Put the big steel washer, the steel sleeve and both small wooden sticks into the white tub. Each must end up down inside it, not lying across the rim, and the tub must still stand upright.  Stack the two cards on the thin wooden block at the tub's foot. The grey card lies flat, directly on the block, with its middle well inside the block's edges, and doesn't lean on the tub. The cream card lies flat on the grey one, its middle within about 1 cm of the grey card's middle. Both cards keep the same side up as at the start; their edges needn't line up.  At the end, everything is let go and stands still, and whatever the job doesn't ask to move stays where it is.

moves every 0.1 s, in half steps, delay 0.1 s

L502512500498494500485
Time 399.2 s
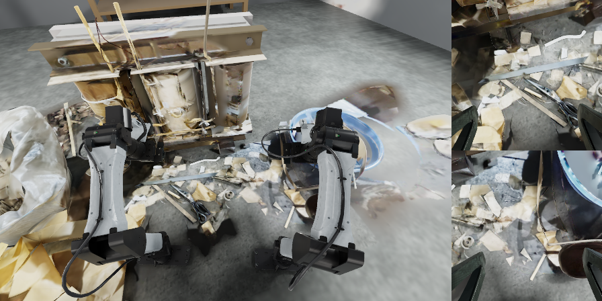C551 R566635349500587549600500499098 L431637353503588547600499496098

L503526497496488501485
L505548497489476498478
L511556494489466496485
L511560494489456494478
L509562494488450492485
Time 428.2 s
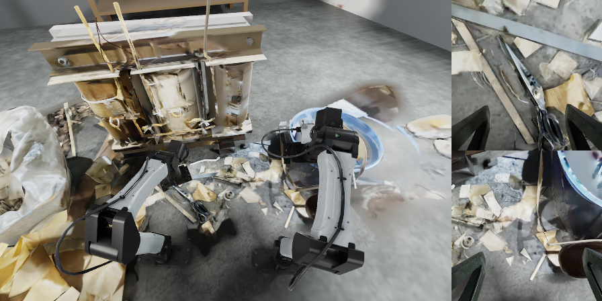C551 R566635349500587549600500499098 L449682348492597521590498543075

L569502487491484498500
L571502487489486496500
L544500487491486498500
L547500488491486498500
L554502486489486498500
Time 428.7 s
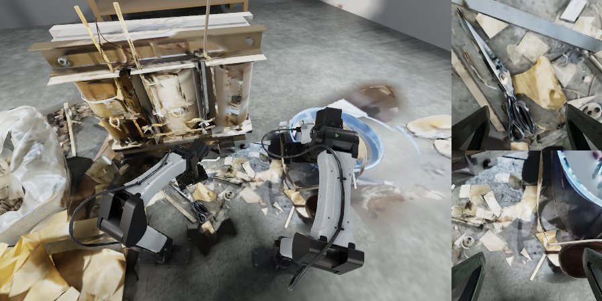C551 R566635349500587549600500499098 L465683349494598516589498546075

L571504487487490497500
L575506488485490497500
L571506487485488497500
L569506489485486497500
L567508488485486497500
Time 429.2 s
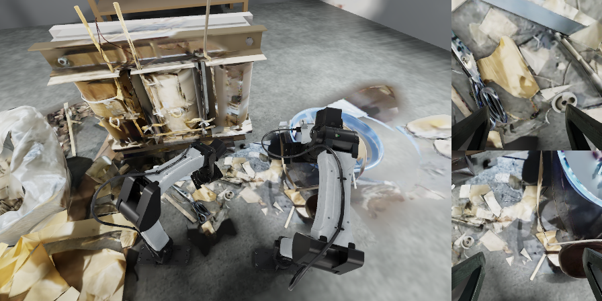C551 R566635349500587549600500499098 L482685350496599510587498549075

L565510488483486497500
L565512488484488499500
L559514488484488499500
L538510486486490501500
L521516481488492502500
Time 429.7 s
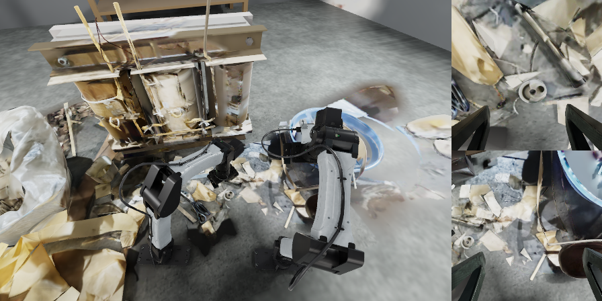C551 R566635349500587549600500499098 L499689352500600503585498553075

L510520479491494504500
L508524480493494504500
L508524482495496503500
L506520489496496501500
L502520489
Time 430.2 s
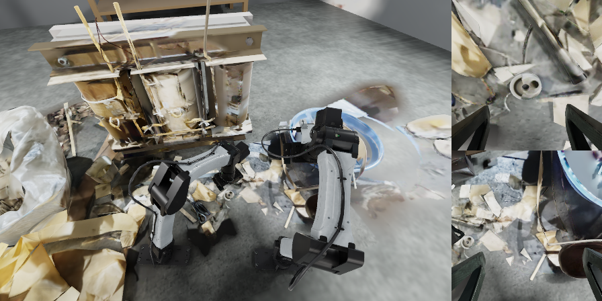C551 R566635349500587549600500499098 L503693350499600500584501554075

L498522488
L495524487
L492528483495498505500
L492530483495498505500
L490524484495498505500
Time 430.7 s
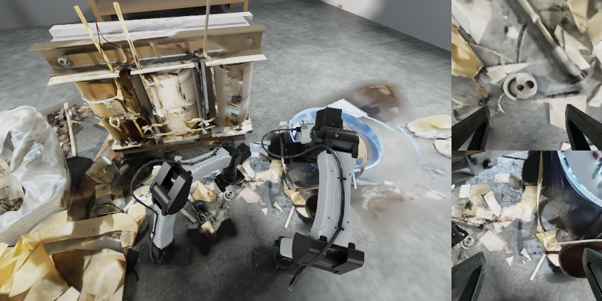C551 R566635349500587549600500499098 L505695350501600500583499555075

L489518486497498505500
L487514488
L485512487
L485512487495498505500
L485510487495498505500
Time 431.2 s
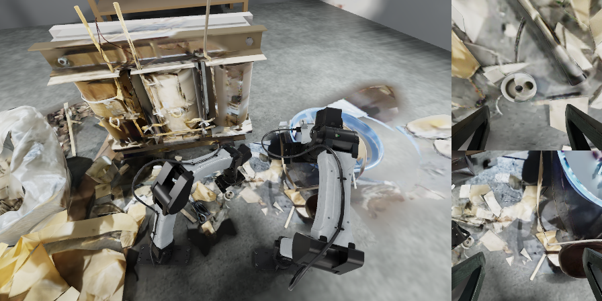C551 R566635349500587549600500499098 L505696349500600500583500555075

L487508488
L490504492
L493500495
L496498499
L496498499
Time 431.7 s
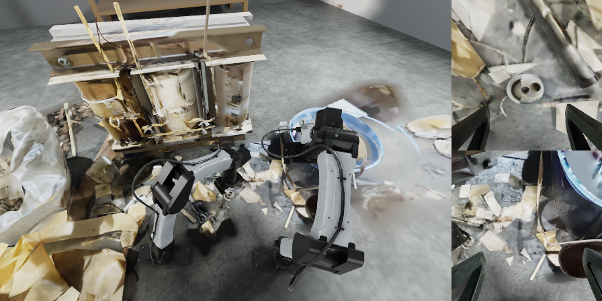C551 R566635349500587549600500499098 L504698348499600498583502556075

L496498499
L497498497
L497498497
L498498498
L498498498
L498496498
L498498498
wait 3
L504506501503500497500
L510514500505502495500
L514532499505502495500
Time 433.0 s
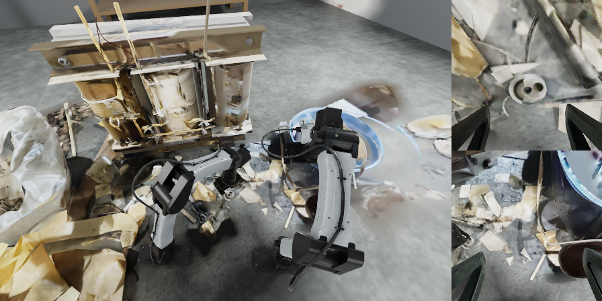C551 R566635349500587549600500499098 L503699347497600497583504556075

L521538502509502492500
L526532507508502490500
L525530511508500490500
L524528515508500490500
L521528514507500492500
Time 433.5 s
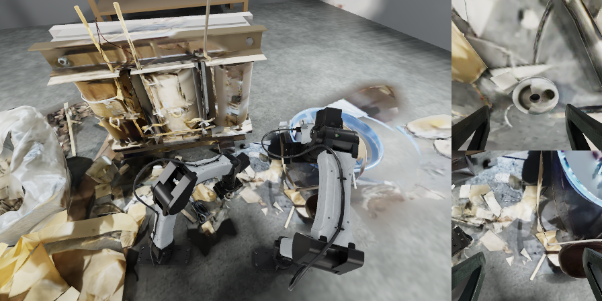C551 R566635349500587549600500499098 L502705345497600497583504556075

L519528510507500494500
L519528512505502495500
L516528509503502495500
L517526511
L516526509
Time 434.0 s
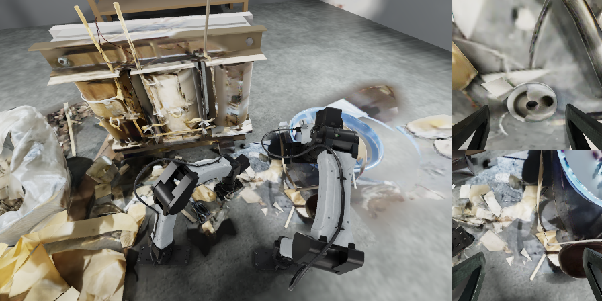C551 R566635349500587549600500499098 L503707346499600499583502556075

L511524504502502500500
L504522499498502500500
L504518499
L506518501
L506516501
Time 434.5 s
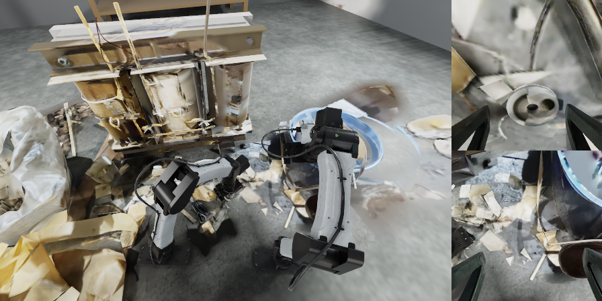C551 R566635349500587549600500499098 L503708346499600499583502556075

L506518501
L506518501
L506518501
L509514502
L509508502
L509508502
L509508502
L509508502
L507508503
L507508503
L509508502
L509508502
L509508502
L507508503
L509508502502502500460
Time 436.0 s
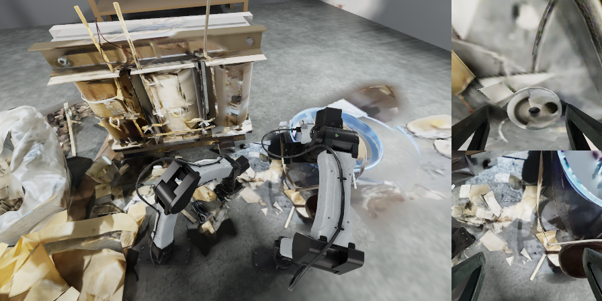C551 R566635349500587549600500499098 L503709345498600498583503556075

L509508502502502500460
L504506501500502500460
L502506500500500500460
L502506500500500500460
L502506500500500500460
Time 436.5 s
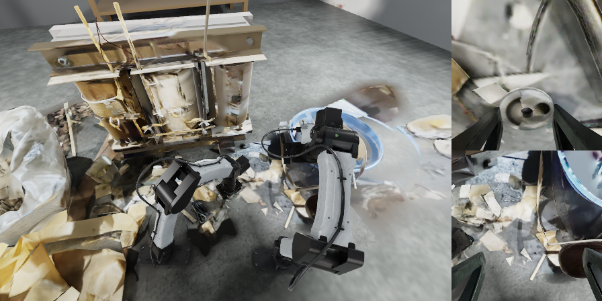C551 R566635349500587549600500499098 L504710346499600499583502556050

L503480503502500500490
L506454507503500497490
L488430511506500499490
L470408513506502499490
L444408506508504500490
L420412501509506502490
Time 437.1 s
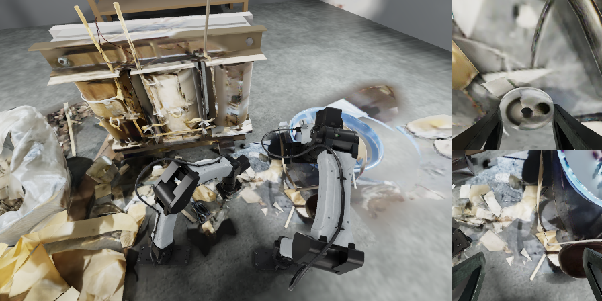C551 R566635349500587549600500499098 L502706345498600498583503555050

L424430500509504504490
L413448494506506507490
L409454495506508507490
L397450495508510507490
L394442500511510506490
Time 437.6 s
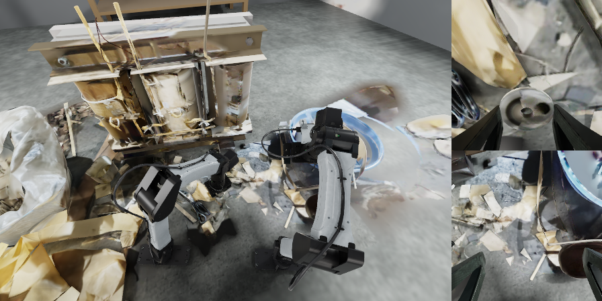C551 R566635349500587549600500499098 L490698344498600498585503553050

L396444500511512506490
L395450498511512506490
L393456496509512506490
L392458494509512506490
L395458496511510506490
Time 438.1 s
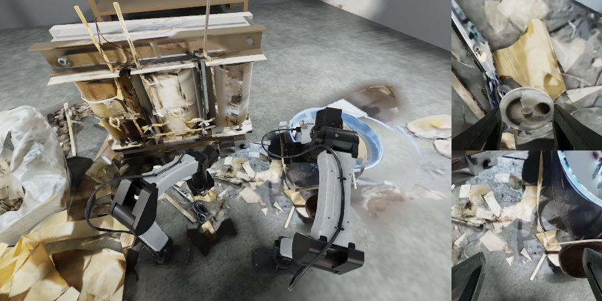C551 R566635349500587549600500499098 L472693343497600502586502551050

L395460496512512508490
L397462495512510508490
L396462493510510508490
L398464493510510508490
L398464493512510508490
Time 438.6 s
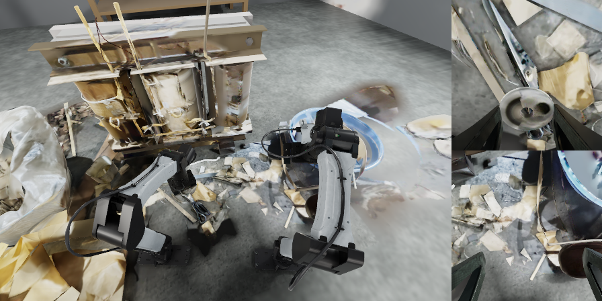C551 R566635349500587549600500499098 L453688343497600505587500550050

L403466498514512507490
L408466501515512505490
L410462509518512506490
L411458515520510506490
L436462516520510506490
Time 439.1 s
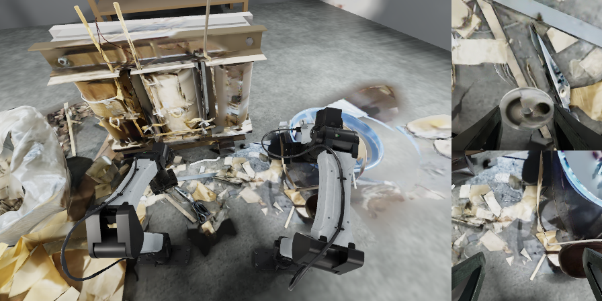C551 R566635349500587549600500499098 L435685343495599510587500550050

L435460520522510506490
L428456526524510507490
L438456527524506507490
L431454531524506509490
L424452535524506509490
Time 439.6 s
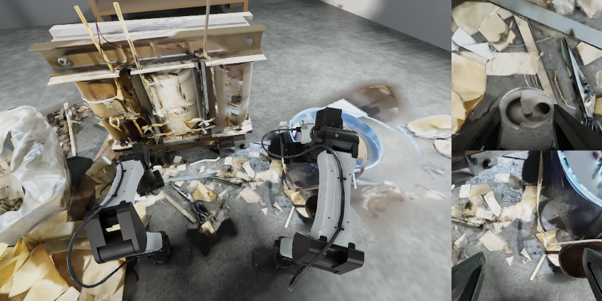C551 R566635349500587549600500499098 L423685342494599510587500549050

L433454533524504507490
L425458534522504510490
L424460535522506510490
L431462533522502508490
L424458535523502512490
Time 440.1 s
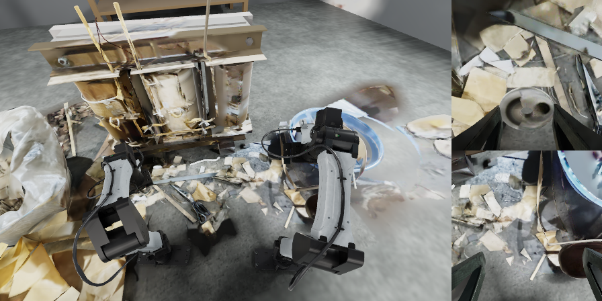C551 R566635349500587549600500499098 L410683343493599514587499550050

L418458538523504512490
L430460537523502512490
L420458537523502512490
L416456538523502512490
L426456536523500512490
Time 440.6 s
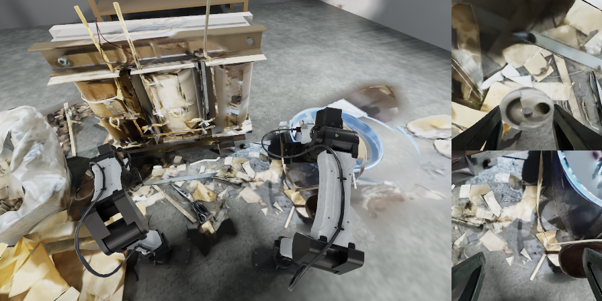C551 R566635349500587549600500499098 L399681344492598518586498551050

L420458537523500513490
L416456538523500513490
L395454545524496515490
L387454546524494517490
L390452552524494517490
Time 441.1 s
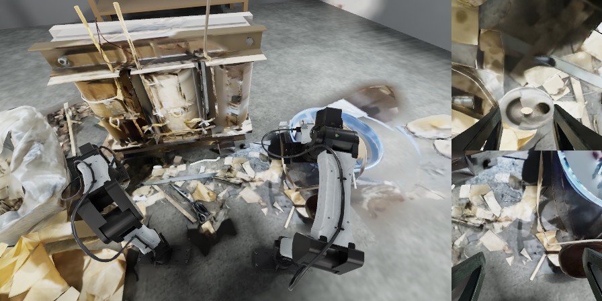C551 R566635349500587549600500499098 L385680348490597522584497554050

L393452553524494517490
L392450558525492519490
L394452557525490519490
L392452560523488520490
L390452558519484521490
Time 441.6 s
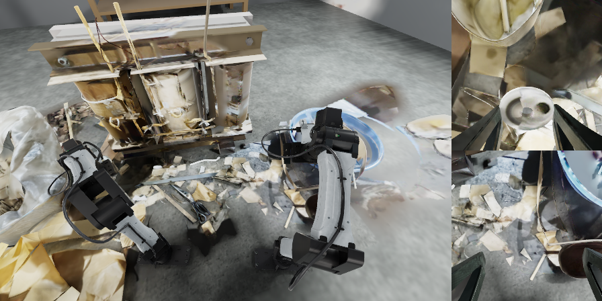C551 R566635349500587549600500499098 L369679355484595527581497559050

L415454545518486519490
L422456547516484517490
L425458553516482517490
L416462565514478516490
L420474566511476512490
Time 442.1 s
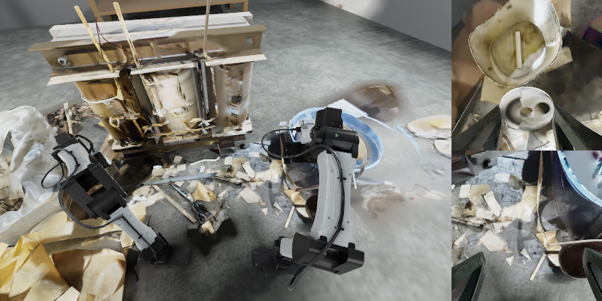C551 R566635349500587549600500499098 L357678365479593530577496564050

L424484565509476512490
L434494565508476510490
L445512557506480509490
L447524550506482509490
L460510531506486509490
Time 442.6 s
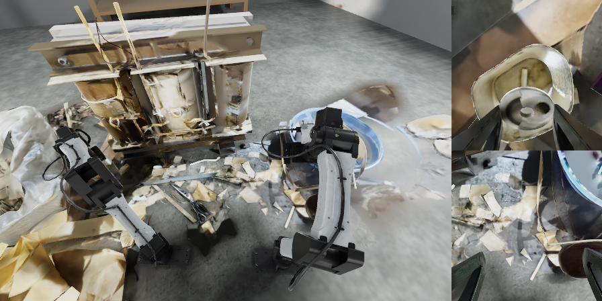C551 R566635349500587549600500499098 L345684376475593529569497572050

L466508522506490509490
L471500518508494510490
L471504518508494510490
L475512516506496509490
L478520513503496505490
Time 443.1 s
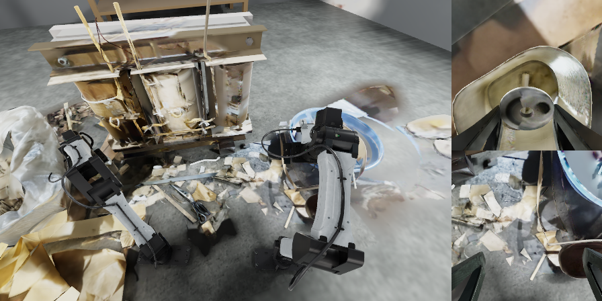C551 R566635349500587549600500499098 L344691378476594526567496574050

L480510510504496507490
L478504513506496507490
L478498513506496509490
L477500515506496509490
L478504513506498509490
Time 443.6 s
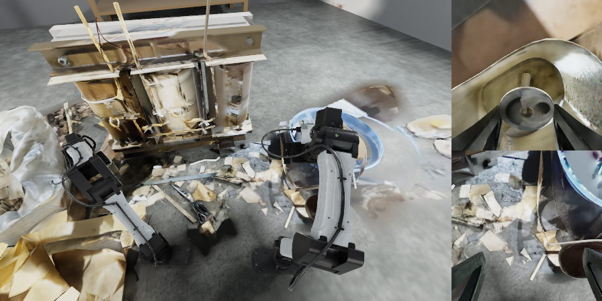C551 R566635349500587549600500499098 L344696377478595524566496575050

L480504512506498507490
L484500514508498507490
L488498513507498503490
L490498510507498503490
L488496511505498503490
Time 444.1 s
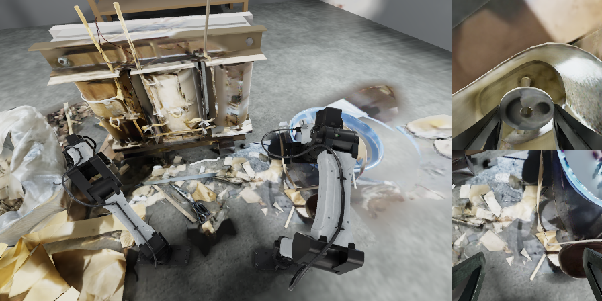C551 R566635349500587549600500499098 L344697378478594524566496575050

L488496509505498503490
L488496509505498503490
L488496509505498505490
L488496511505500505490
L490494508505500503490
L491494506
L493492506
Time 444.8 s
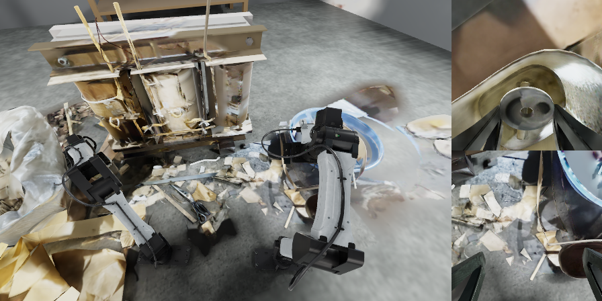C551 R566635349500587549600500499098 L343698378477594525566496575050

L495492505
L497492505
L497492505
L497492505
L499492504
L498492502
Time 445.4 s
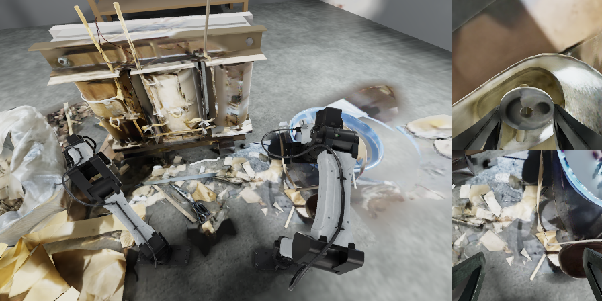C551 R566635349500587549600500499098 L343698379477594526566495575050

L498494500
L498494500
L500494500
L500494500
L498496500
L498496498
L500496500
L500496500
L500496500
L500496498
L500496500
hold
L500496500500500502514
L500496498500500502507
L500496498500500502506
L501498496
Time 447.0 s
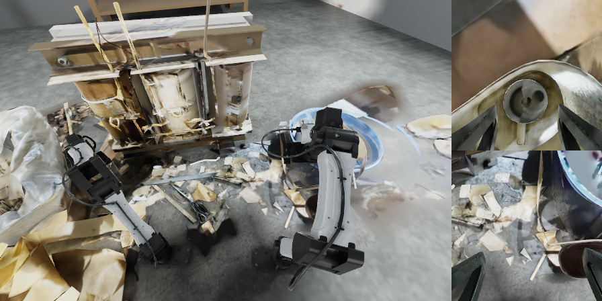C551 R566635349500587549600500499098 L342698380476593527566495575058

L503498495
L503500495
L503500495
L501470496500498502500
L500440498503498505500
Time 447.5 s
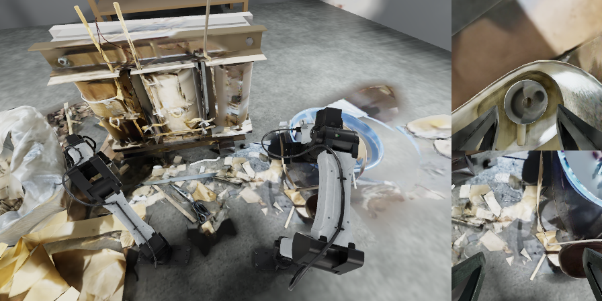C551 R566635349500587549600500499098 L342698380477593527566495575057

L501412494506498509500
L500390492507496513500
L506394470504490509488
L512412452501484506488
L520440428496474501483
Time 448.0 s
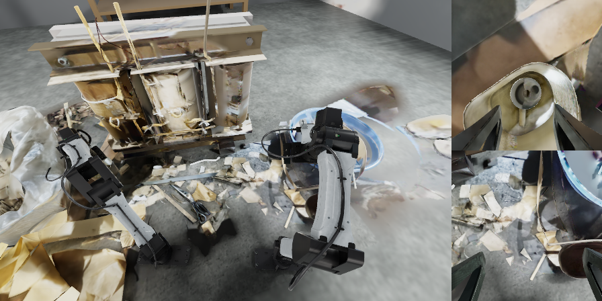C551 R566635349500587549600500499098 L343684379471591531565495575049

L526464413493468495489
L528488400490460492494
L525496395490456490500
L526502392490454490500
L527500394490456492500
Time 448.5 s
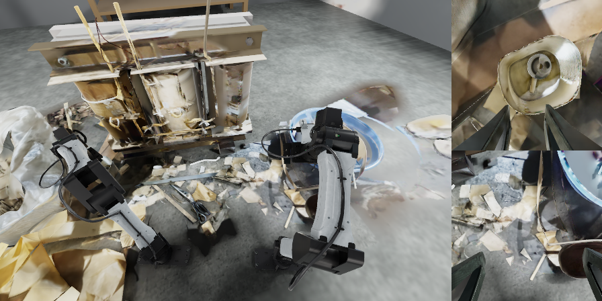C551 R566635349500587549600500499098 L349676365467591524551495586035

L529502396490456492500
L527504396492456491500
L529508396492454490500
L531510395492454490500
L533510395491454488500
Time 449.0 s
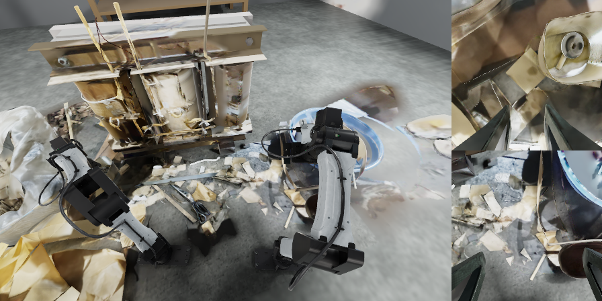C551 R566635349500587549600500499098 L355676348466593515529495596035

L535510396491456488500
L535512394491456488500
L539514394491456488500
L539516396491456488500
L542514397491456488500
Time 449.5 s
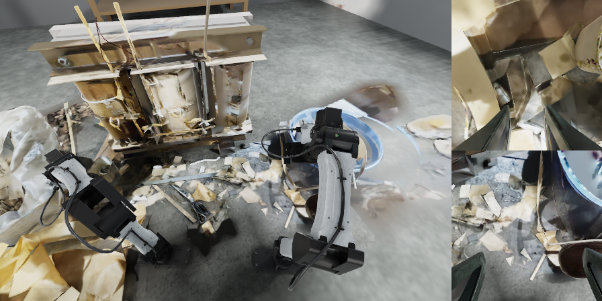C551 R566635349500587549600500499098 L361676331468595506505495600035

L544514399493458485500
L546516400493458485500
L549518402494458483500
L552518407496460480500
L552518407498460480500
